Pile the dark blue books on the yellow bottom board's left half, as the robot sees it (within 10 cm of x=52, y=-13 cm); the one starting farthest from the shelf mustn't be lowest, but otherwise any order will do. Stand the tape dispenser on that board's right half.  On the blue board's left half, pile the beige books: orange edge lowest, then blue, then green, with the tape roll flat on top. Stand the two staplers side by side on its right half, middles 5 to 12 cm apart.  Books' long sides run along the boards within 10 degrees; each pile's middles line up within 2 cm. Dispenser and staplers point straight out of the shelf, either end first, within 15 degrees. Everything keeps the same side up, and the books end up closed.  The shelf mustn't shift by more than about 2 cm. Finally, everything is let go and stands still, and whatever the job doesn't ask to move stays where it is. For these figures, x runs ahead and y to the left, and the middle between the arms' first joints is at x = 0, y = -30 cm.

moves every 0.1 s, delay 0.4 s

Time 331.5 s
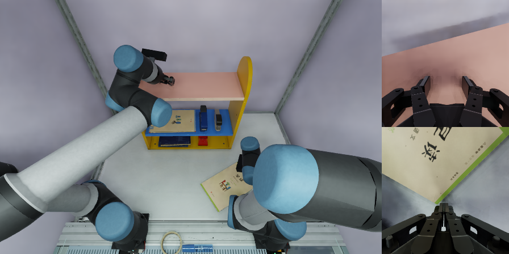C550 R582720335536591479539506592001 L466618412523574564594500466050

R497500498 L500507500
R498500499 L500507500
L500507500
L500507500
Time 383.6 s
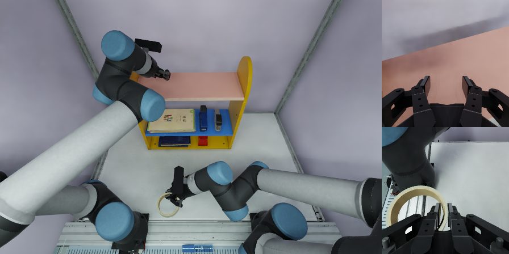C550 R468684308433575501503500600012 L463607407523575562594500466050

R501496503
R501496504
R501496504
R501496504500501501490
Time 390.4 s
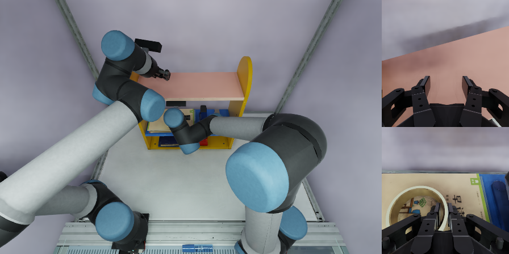C550 R477674409500574567600500500011 L463607407523575563594500466050

R499504505
R499503504
R499503504
R499503504
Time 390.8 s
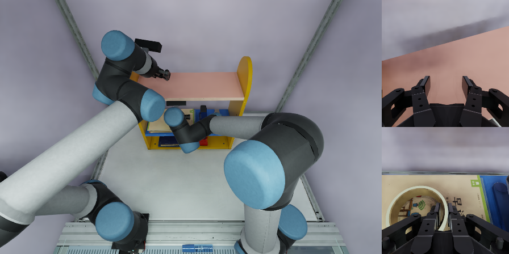C550 R477674411500574567600500500011 L463607407523575563594500466050

R499503503
R500503503
R500503503
R500503503
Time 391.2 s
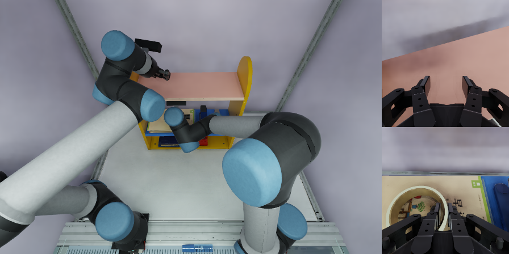C550 R477675412500574567600500500011 L463607407523575563594500466050

R499503503
R499502503
R499502503
R499502503
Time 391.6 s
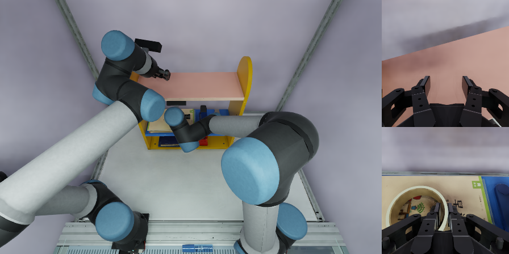C550 R477676412500574567600500500011 L463607407523575563594500466050

R500502502500500501518
R500501502500500501518
R500501501500500501518
R500501500499500500518
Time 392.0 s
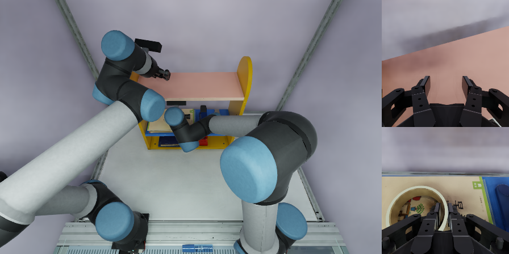C550 R477676413500574567600500500011 L463607407523575563594500466050

R499501500499500500517
hold
hold
hold
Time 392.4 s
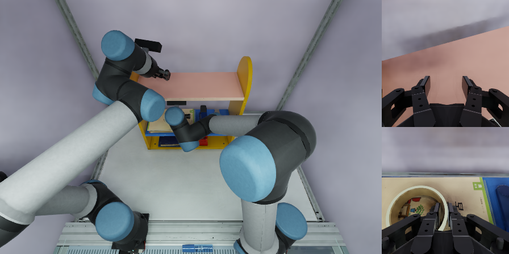C550 R477676414500574568600500500027 L463607407523575563594500466050

hold
hold
hold
hold
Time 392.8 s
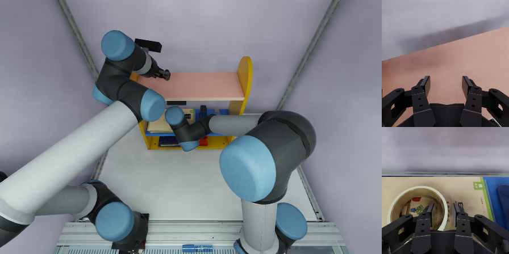C550 R477677414500574567600500500029 L463607407523575563594500466050

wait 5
R500491495507500500500
R500482491513500500500
R501481485514500500500
R501481481513500500500
R501484478510500500500
R501486476507500500500
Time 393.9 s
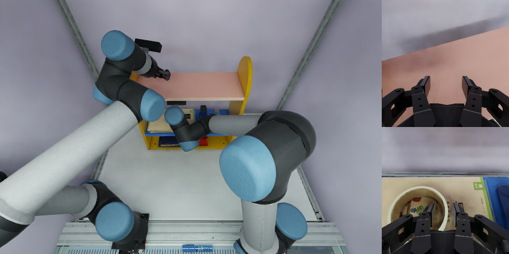C550 R477676413500573569600500500029 L463607407523575563594500466050

R501488477506500500500
R501488477504500500500
R501488478
R501487478
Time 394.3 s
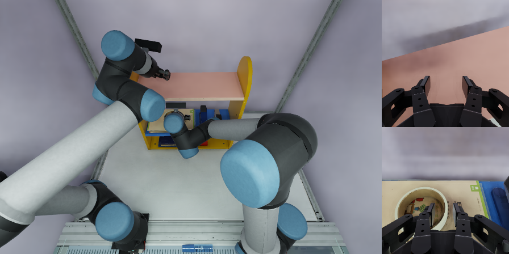C550 R476672409500565576600500500029 L463607407523575563594500466050

R501487478
R501487478
R501488479
R501489482
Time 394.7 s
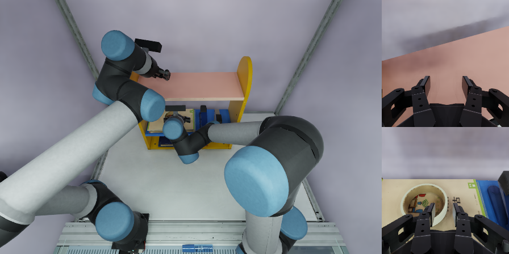C550 R476669404500563578600500500029 L463607407523575563594500466050

R501479473
R501468465
R501471469
R502477476
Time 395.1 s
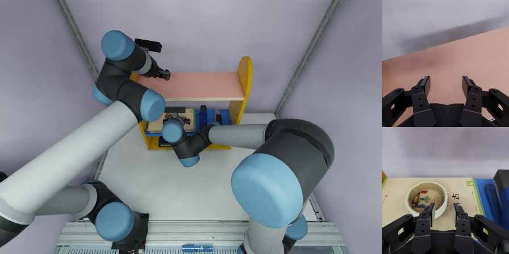C550 R476666400500562578600500500029 L463607407523575563594500466050

R502486485
R502493491
R502496495
R501498496
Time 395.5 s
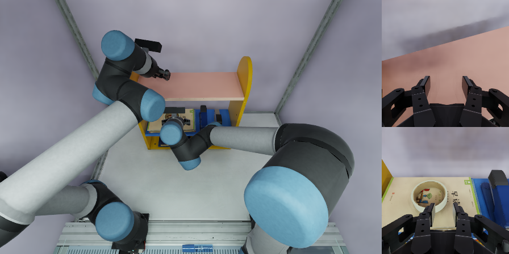C550 R476660393500562578600500500029 L463607407523575563594500466050

R501499497
hold
hold
hold
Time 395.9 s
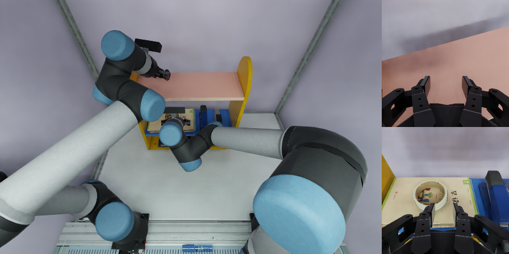C550 R476658391500562578600500500029 L463607407523575563594500466050

hold
hold
hold
hold
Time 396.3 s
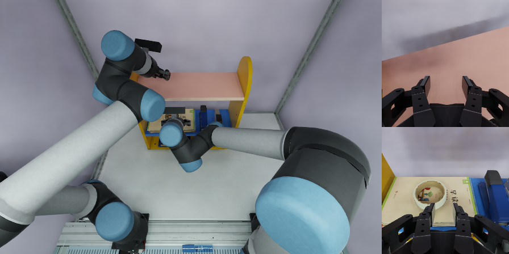C550 R477658391500562578600500500029 L463607407523575563594500466050

hold
hold
hold
hold
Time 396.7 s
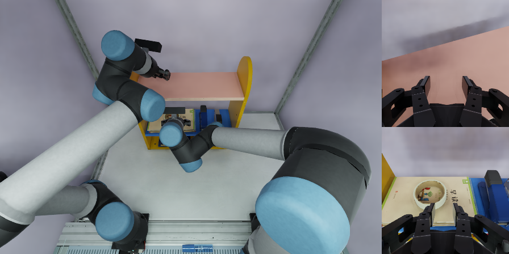C550 R477658391500562578600500500029 L463607407523575563594500466050

hold
hold
hold
hold
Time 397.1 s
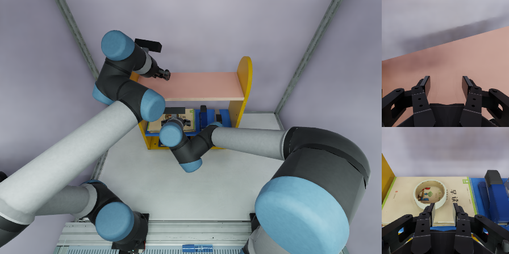C550 R477658391500562578600500500029 L463607407523575563594500466050

done
